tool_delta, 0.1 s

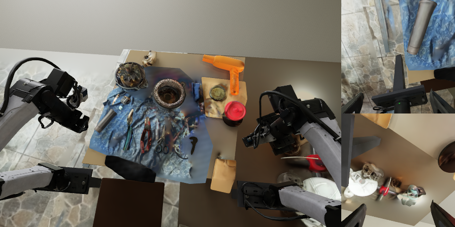R 346 721 176, 5 100 -3, -31 4 95, 88. L -353 720 235, -1 100 0, 91 1 -41, 91. Camera 858, 0 94 35, 100 0 0

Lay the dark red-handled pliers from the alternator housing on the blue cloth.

R498497493496501501501 L500500500500500500501
